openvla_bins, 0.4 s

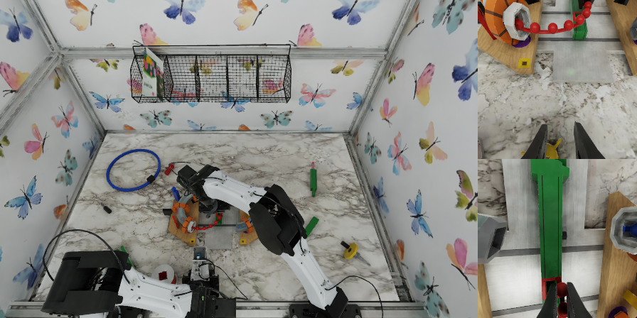R -64 170 929, 19 40 90, 98 -12 -15, 12. L -104 336 814, 0 -22 98, 100 0 0, 29. Camera 883, 0 -63 -78

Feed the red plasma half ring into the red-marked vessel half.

128 129 128 128 128 128 27 128 128 128 128 128 128 78
